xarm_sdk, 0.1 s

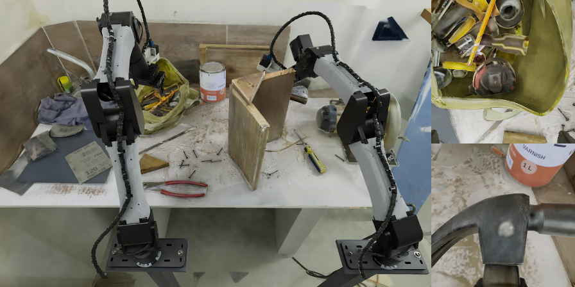R 550 -47 122, 21 70 -69, 97 -26 3, 24. L 459 351 201, 24 -7 -97, -27 -96 0, 86. Camera -215 119 724, 64 2 -77, 1 -100 -1
right.set_servo_cartesian([550.3, -47.1, 122.3, 177.5, -46.6, 76.7])
right.set_gripper_position(219)
left.set_servo_cartesian([459.0, 350.8, 201.2, -180.0, -14.6, -15.6])
left.set_gripper_position(784)

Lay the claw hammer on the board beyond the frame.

right.set_servo_cartesian([557.4, -14.0, 89.7, 173.6, -50.1, 84.7])
right.set_gripper_position(0)
left.set_servo_cartesian([459.0, 350.6, 201.2, -180.0, -14.6, -15.6])
left.set_gripper_position(781)
